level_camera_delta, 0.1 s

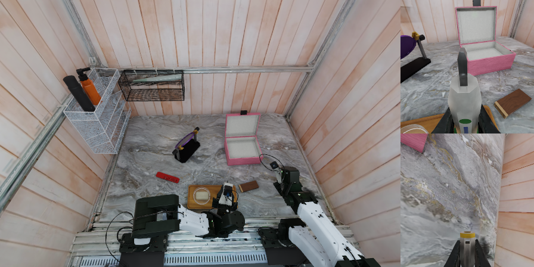R 416 802 361, 38 67 63, 77 -61 19, 16. L 112 769 305, 19 18 96, 98 0 -19, 26. Camera 895, -1 78 63, 100 1 0

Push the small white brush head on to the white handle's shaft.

R489501484486482481484 L500500500500500500474
